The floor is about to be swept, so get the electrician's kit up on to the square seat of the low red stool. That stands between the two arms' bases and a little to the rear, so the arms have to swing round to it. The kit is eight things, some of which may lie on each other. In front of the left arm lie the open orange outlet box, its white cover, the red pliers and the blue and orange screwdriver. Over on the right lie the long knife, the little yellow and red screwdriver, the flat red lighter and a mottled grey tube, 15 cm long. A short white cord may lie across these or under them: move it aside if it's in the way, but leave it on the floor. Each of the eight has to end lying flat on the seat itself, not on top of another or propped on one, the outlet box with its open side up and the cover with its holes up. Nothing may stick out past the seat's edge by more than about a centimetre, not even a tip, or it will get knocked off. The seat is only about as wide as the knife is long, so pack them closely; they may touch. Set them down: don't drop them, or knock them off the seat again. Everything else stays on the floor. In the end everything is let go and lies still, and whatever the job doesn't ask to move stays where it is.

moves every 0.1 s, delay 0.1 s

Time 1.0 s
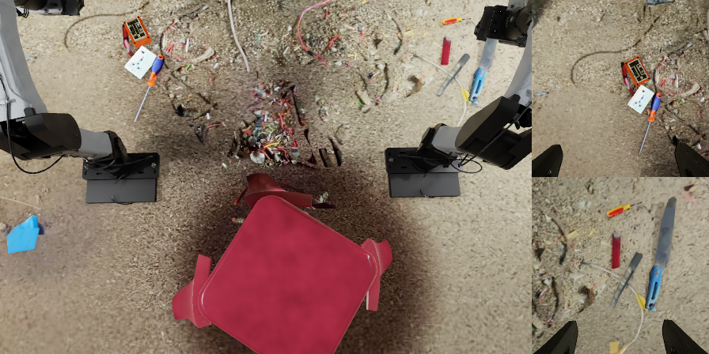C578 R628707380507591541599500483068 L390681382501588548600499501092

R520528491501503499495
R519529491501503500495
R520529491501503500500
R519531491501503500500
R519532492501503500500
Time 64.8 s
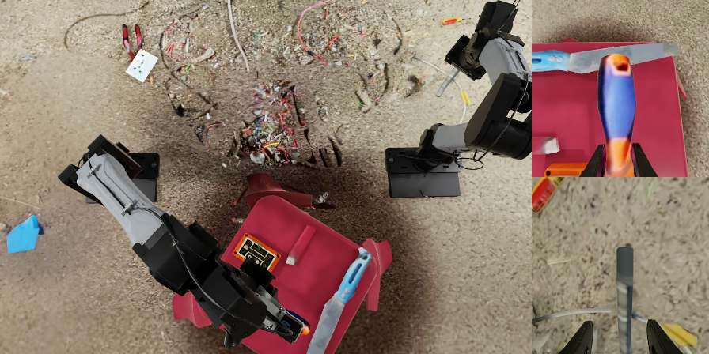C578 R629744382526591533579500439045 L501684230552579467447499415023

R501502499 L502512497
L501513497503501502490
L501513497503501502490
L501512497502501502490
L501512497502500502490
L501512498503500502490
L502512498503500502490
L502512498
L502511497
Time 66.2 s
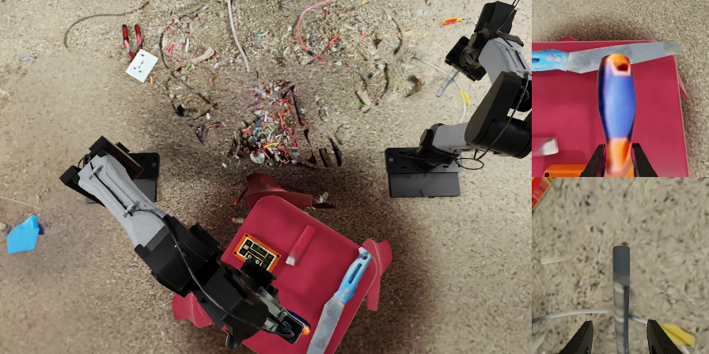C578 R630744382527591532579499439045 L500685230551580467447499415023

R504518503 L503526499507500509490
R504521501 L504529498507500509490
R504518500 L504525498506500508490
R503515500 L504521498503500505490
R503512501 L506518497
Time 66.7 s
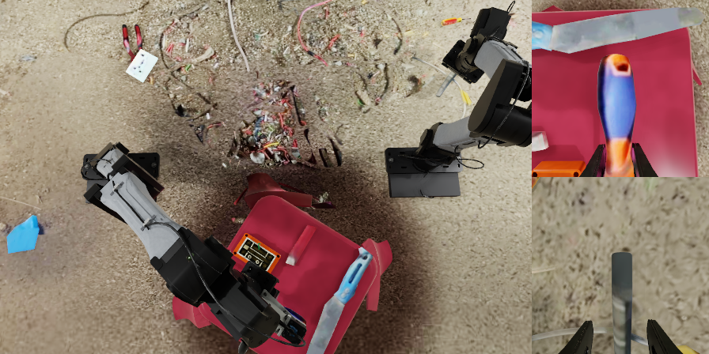C578 R631751384527590533579499438045 L499691231541587474446500416023

R502511501 L503517501
R501510500 L498509506
R501508500 L497497507
R502508500 L497494507
R502509501 L498498507
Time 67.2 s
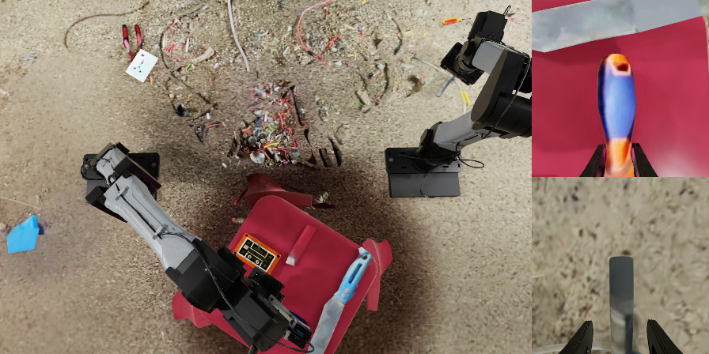C578 R632755384528590533579499438045 L501700228539589475446500416023

R501508500 L499501506
R500505499 L499500507
R500502499 L499498507
L499498506
L499497506
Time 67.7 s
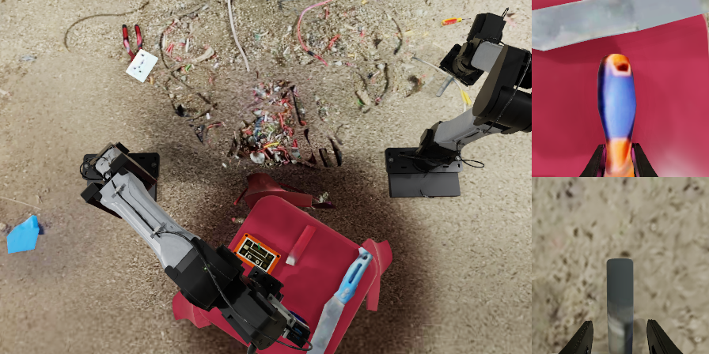C578 R632757385528590533579498438045 L501700229539588474446500416023

L499497506
L499497506
L499497506
L499497506
L499497506
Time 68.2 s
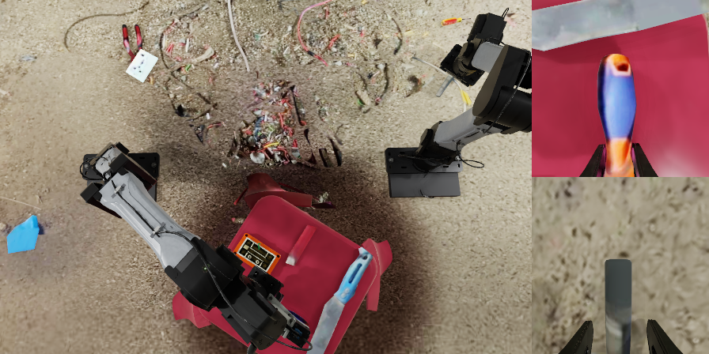C578 R633757384528590533579498439045 L501700229539588474446500416023

L499497506
L499498506
L499497506
L499498506
L499497506
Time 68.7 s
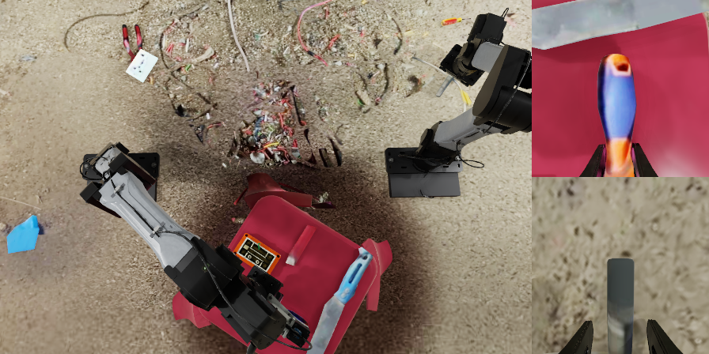C578 R632757385527590533579498439045 L501700229539588474446500416023

L499498506
L500497505
L500498505
L500497505
L500497505
L500497505
L500498505
L500497505
L500498505
L500498505
L500498505
R500500500500500500460 L500497505501499500514
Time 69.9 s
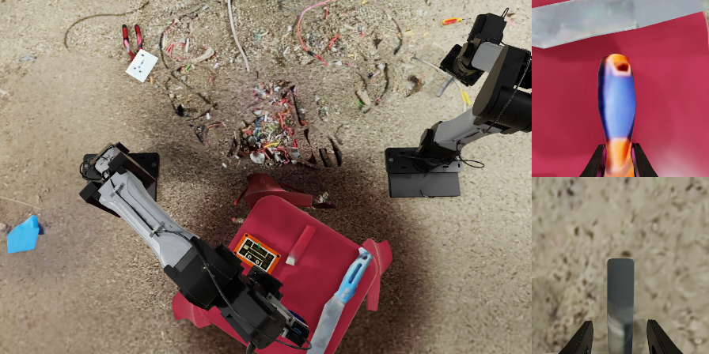C578 R632757385527590533579499439045 L501700229539588474446500416023

R500500500500500500460 L500497505501499500510
R500500500500500500479 L501497505500499499508
R500500500500500500481 L502497503
R500500500500500500481 L501498504
R500500500500500500481 L500499505
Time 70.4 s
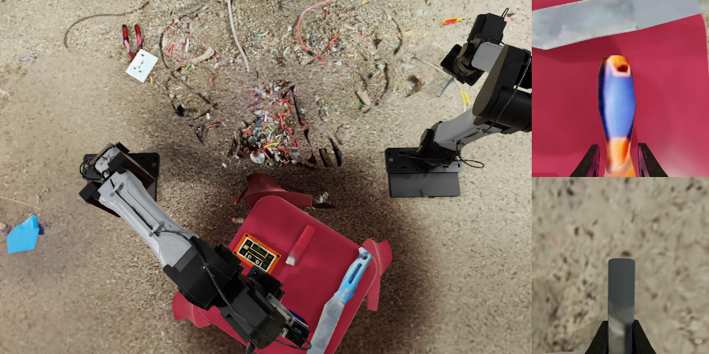C578 R632757385527590533579499439019 L501700229540588474446500416033

L500499505
R500496500 L499495506500499499500
R500491500 L498492506499499498500
R499483500500499500490 L496485508498499496500
R500474501 L494481509498499495500
R498462505503495499490 L490474512498498495500
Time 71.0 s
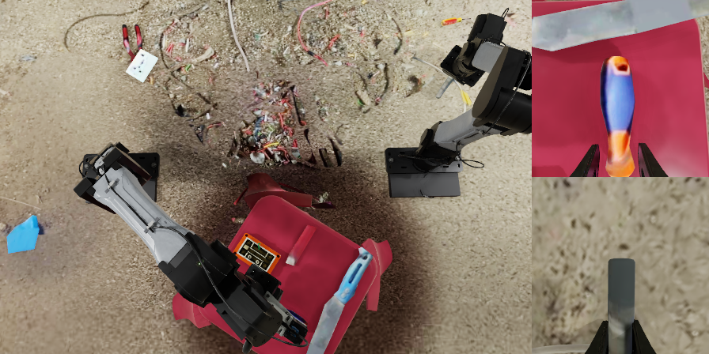C578 R631757382526592530580497439019 L500697229542587472446499416033

R497450510506491498490 L488470514499497495500
R489446511507486497490 L486473519500494497500
R482448510507483497490 L484476524502492498500
R475454506506480498490 L484482530502489499500
R469457505505478499490 L484487535503487500500
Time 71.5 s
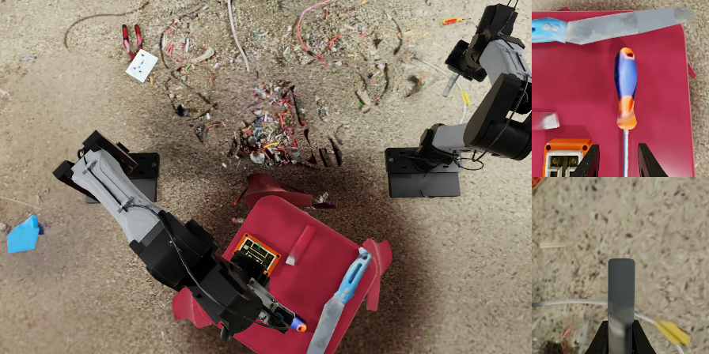C578 R629745380523592531585497447019 L495687235545585472448500415033

R466458504505478499490 L483496539504486502500
R464459504506478499490 L486503541505485504500
R463460502506478499490 L488507543506485505500
R463460501506479499490 L489507544506485505500
R463460500506479500490 L488506544505485504511
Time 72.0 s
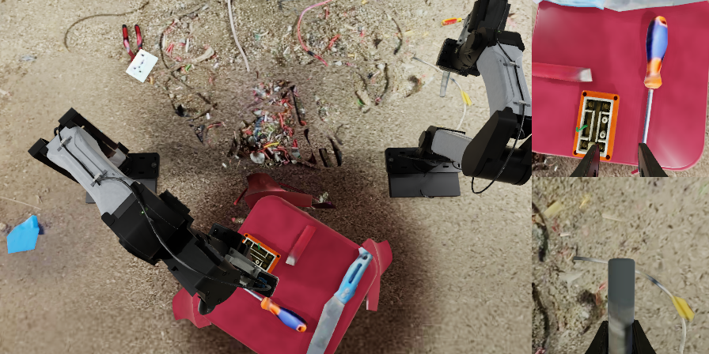C578 R614733377512592536596497474019 L487683249546587481460502408033

R464461499506479500490 L487504544504486503511
R463461498506479500490 L486504544504486502513
R462462497505479500490 L486504544504486501508
R462462496505480501490 L486506543505486501511
R462463495505481501490 L486506543505486502507
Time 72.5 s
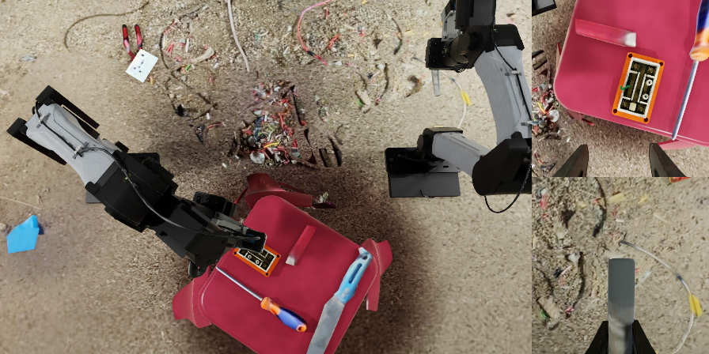C578 R601724374503592538600497498019 L482683263545588489472503404051

R462463493505481501490 L486507543505486502511
R462463492505481502490 L487507543505486501508
R463464491505481502490 L486507544505486501511
R463465490504482502490 L486507544505486501508
R463467487504482502490 L485507543505486502512
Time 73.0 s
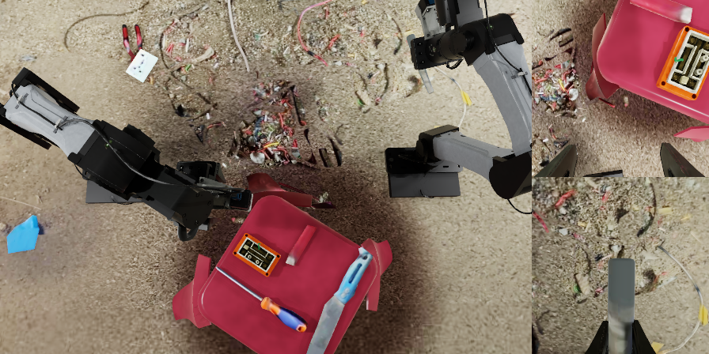C578 R584712370491592538596497528019 L475683280546589499487505401071

R463469486503482502490 L485508543505486502508
R465470483502483502490 L485509542505487502500
R466470481502483502490 L485510542505487502500
R467470478502483503490 L485511542505487503500
R468471477503484503490 L485512542505488503500
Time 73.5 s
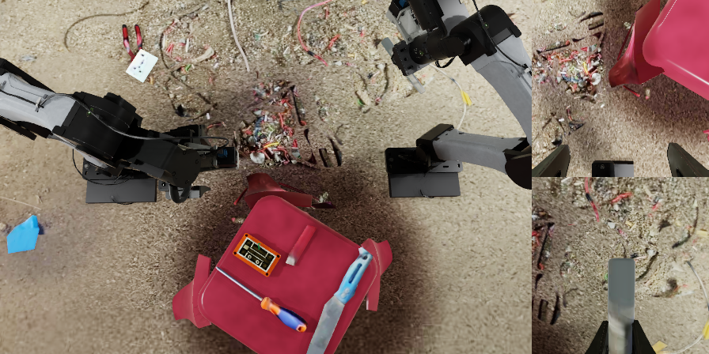C578 R569704363480592534584498554019 L469683295545589508503507400080

R470472475502484503490 L485513541505488503500
R473473473502485502490 L484514540505489504500
R475474471502485502490 L484515540505490504500
R476475470502485502490 L484516539505491504500
R479476469502485502490 L485517538505492504500
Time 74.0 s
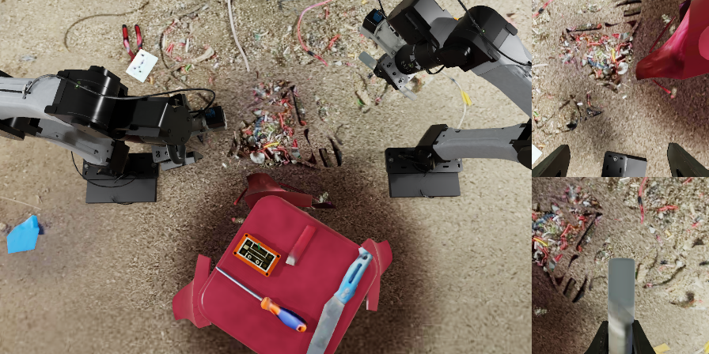C578 R558697353472592528568499573019 L463685310542589516519509402080

R481477467502485502490 L486516536505492504500
R484477466503485503490 L486518535504492505500
R485478465502485503490 L486519534503492505500
R488480464502485503490 L485521534503493505500
R489481463502486502490 L484521533502494505500
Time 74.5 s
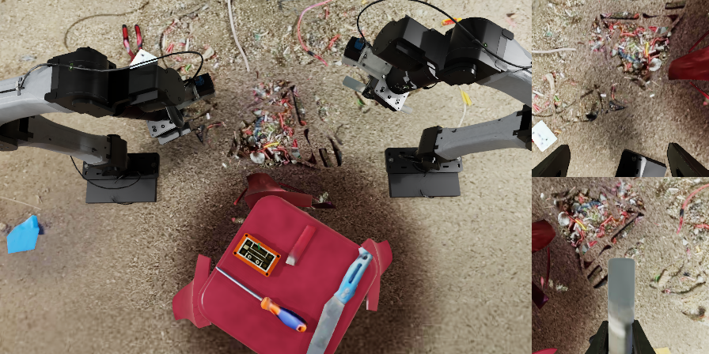C578 R549691338465592519546499589019 L457689326538589526533513407080

R491483462502486502490 L484522532502494505500
R491483463501486503490 L484522531502494505500
R492485463501486503490 L482524529501494505500
R492486462501486503490 L481524529501494505500
R492487462501485503490 L479524527500494505500
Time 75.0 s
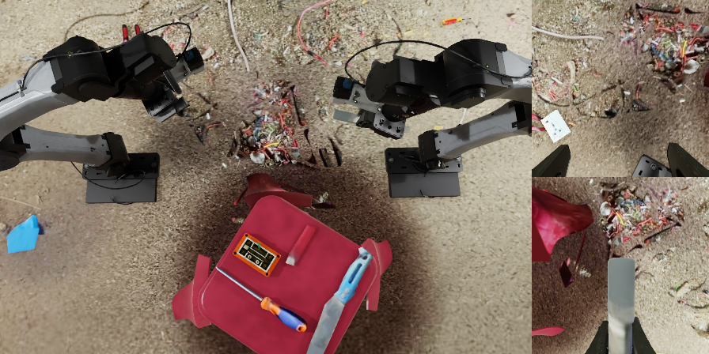C578 R543688320461592509521499598019 L450695340533588534546516413080

R492488462501485502490 L478525526500494506500
R492488462501485503490 L477526524500494506500
R492489461501485503490 L476526523500494505500
R491489461500485503490 L475526522500494505500
R489488461500484504490 L474526520499494505500
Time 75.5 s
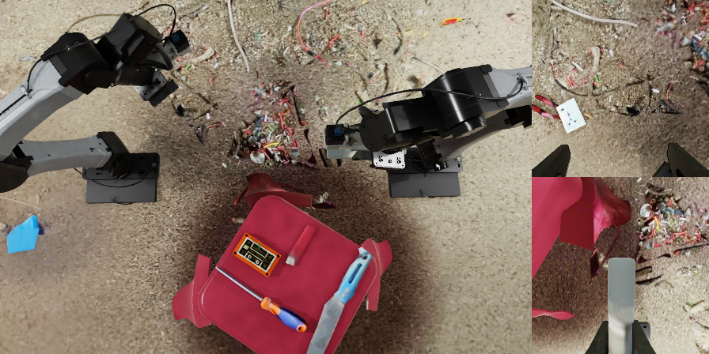C578 R539687301462592499493499600019 L440703354525588541559520422080

R489488460500484505490 L474528519499494505500
R490488458499482504490 L473528519498494505500
R490488458499481504490 L473528518498494504500
R490489456499480504490 L473528517498494504500
R491489455499479503490 L474529516498494504500
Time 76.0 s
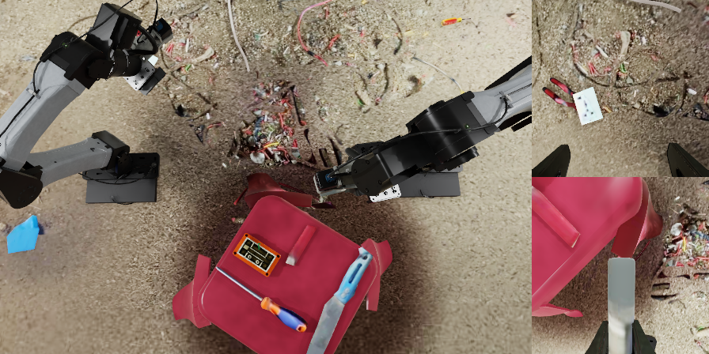C578 R534687285462592491472498596019 L429710364516588545569523431080

R492489454498479503490 L474530516498494504500
R492488454498479503490 L473530516497494504500
R493488453498478503490 L473531515496494504500
R493488453498478503490 L474533515496494504500
R494490453498478503490 L475534515495493504500
